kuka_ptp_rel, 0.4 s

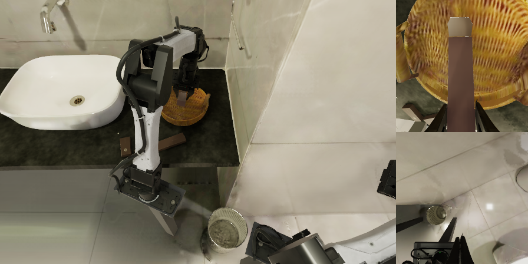R joints -42 59 78 -86 -19 -38, 173 -310 266, 50 0 -87, 0 -100 0, 0. L joints 4 115 95 -76 -9 -15, 358 283 96, -9 16 -98, 32 -93 -18, 32. Camera -146 -15 705, 51 24 -83, 41 -91 0

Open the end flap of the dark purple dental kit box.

L: PTP_REL {A1 0.02, A2 -0.14, A3 -0.28, A4 0.15, A5 -0.13, A6 0.15}
L: GRIP(20.9)
